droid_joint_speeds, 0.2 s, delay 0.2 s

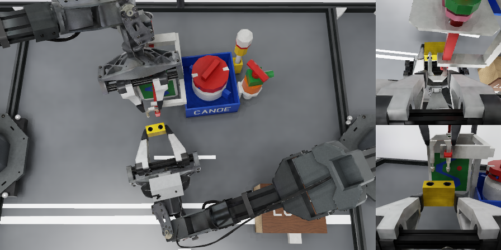R joints 17 56 -15 -84 94 129, 41 60 96, 98 22 -3, 22 -98 0, 40. L joints 25 14 3 -29 81 -70, 77 66 172, -47 -12 -87, 21 -98 2, 27. Camera -158 -16 821, 29 1 -96, 0 -100 -1

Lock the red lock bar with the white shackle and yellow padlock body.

[0.00, 0.00, 0.00, 0.00, 0.00, 0.00, 1.00, 0.00, 0.00, 0.00, 0.00, 0.00, 0.00, 1.00]
